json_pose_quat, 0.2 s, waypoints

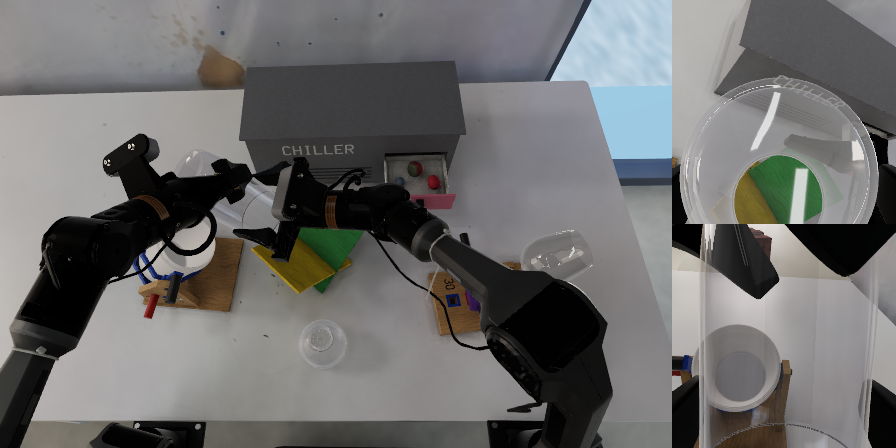R 343 142 236, 18 95 -24, 98 -17 9, 84. L 339 178 300, 70 -29 -66, 11 -86 50, 99. Camera 6 -18 852, 44 4 -90, 1 -100 -4
{"right": {"position": [0.343, 0.142, 0.236], "rotation": [0.370, -0.583, -0.529, -0.493], "gripper": 0.084}, "left": {"position": [0.339, 0.178, 0.300], "rotation": [0.221, 0.898, 0.149, 0.351], "gripper": 0.099}}

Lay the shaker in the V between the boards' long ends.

{"right": {"position": [0.344, 0.141, 0.236], "rotation": [0.373, -0.581, -0.529, -0.495], "gripper": 0.075}, "left": {"position": [0.314, 0.190, 0.321], "rotation": [0.219, 0.899, 0.150, 0.347], "gripper": 0.100}}
